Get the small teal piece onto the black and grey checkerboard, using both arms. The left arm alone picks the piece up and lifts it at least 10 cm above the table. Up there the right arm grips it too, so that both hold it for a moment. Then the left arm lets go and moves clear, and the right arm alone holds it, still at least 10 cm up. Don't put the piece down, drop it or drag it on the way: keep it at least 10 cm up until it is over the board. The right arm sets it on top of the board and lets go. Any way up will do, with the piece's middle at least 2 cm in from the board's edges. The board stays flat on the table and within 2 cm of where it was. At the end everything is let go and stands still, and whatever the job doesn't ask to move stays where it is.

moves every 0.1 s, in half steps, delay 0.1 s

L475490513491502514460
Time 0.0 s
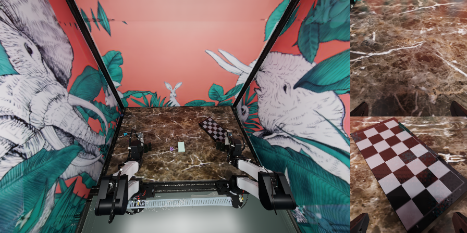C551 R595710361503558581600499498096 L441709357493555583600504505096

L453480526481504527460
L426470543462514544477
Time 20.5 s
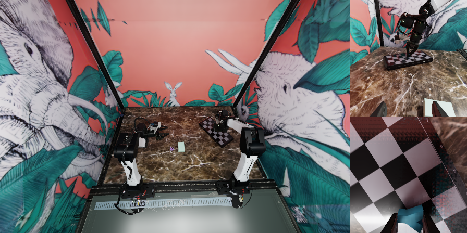C551 R590717392498595531600500507026 L490686369598501521521497402054

hold
hold
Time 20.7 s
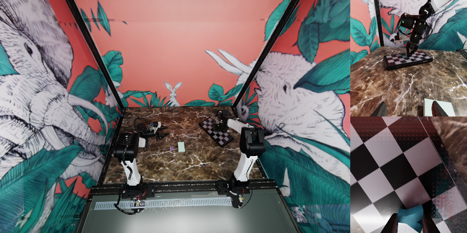C551 R590717392498595531600500507026 L490686369598501521521497402054

hold
hold
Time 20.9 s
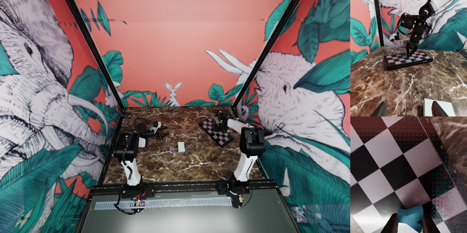C551 R590717392498595532600500507026 L490686369598501521521497402054

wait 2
R500500500500502500529
R500500500500500500529
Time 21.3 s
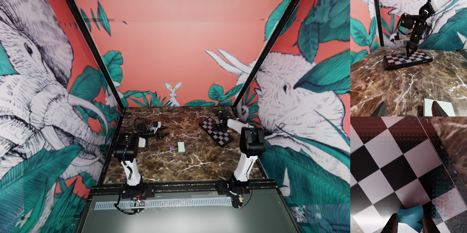C551 R590717392498595532600500507028 L490686369598501521521497402054

R500500500500500500525
hold
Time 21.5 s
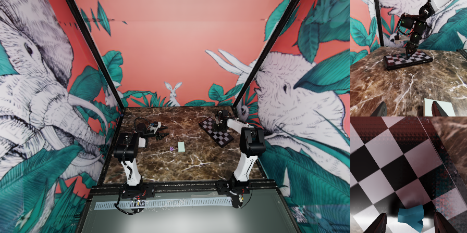C551 R590717392498595532600500507053 L490686369598501521521497402054

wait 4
R500484498
R502468496
R503438482
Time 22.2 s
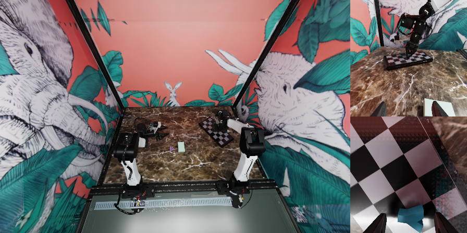C551 R590717392498595531600500507054 L490686369598501521521497402054

R503408472
R504396454
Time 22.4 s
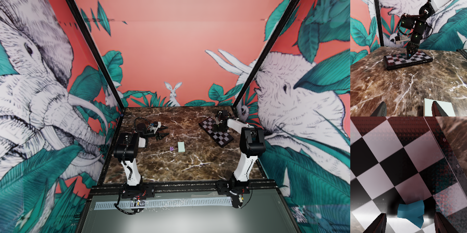C551 R590717389498596528600500507054 L490686369598501521521497402054

R505394442508502500500
R505424434506502500500
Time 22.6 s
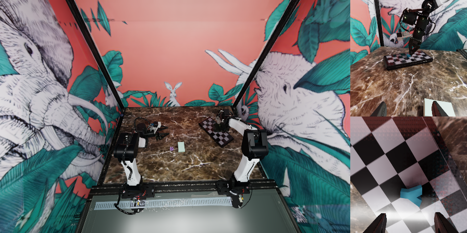C551 R590707386498595532600500507054 L490686369598501521521497402054

R507462426
R506486446
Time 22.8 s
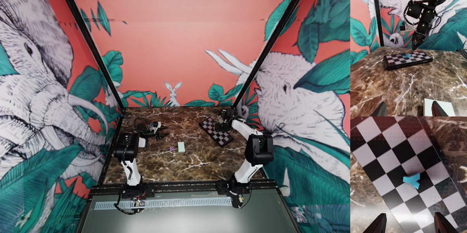C551 R590704382498594533600500507054 L490686369598501521521497402054

R503488470
R502480490
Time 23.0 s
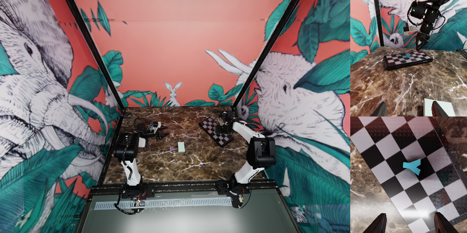C551 R590705378498595530600500507054 L490686369598501521521498402054

R502478496
R502478496
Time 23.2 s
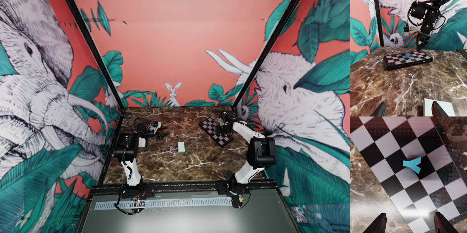C551 R590705378498595530600500507054 L490686369598501521521498402054

R502478496
R502480496
R502484498
